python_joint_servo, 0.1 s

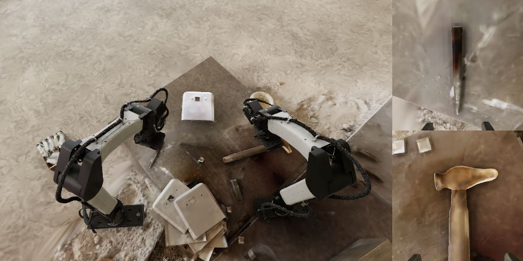R joints 19 87 58 -64 30 96, 253 -320 104, 12 -49 -86, -97 -24 0, 67. L joints -30 96 70 -64 0 -6, 255 172 96, 1 0 -100, -41 -91 0, 38. Camera -118 23 920, 47 -3 -88, -6 -100 1
right.servo_j([0.340, 1.525, 1.014, -1.118, 0.525, 1.684])
right.gripper.move(0.067)
left.servo_j([-0.528, 1.669, 1.227, -1.120, 0.000, -0.103])
left.gripper.move(0.038)

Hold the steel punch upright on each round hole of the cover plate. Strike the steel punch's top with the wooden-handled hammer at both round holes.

right.servo_j([0.348, 1.541, 0.980, -1.065, 0.522, 1.692])
right.gripper.move(0.066)
left.servo_j([-0.525, 1.692, 1.207, -1.071, -0.002, -0.101])
left.gripper.move(0.037)
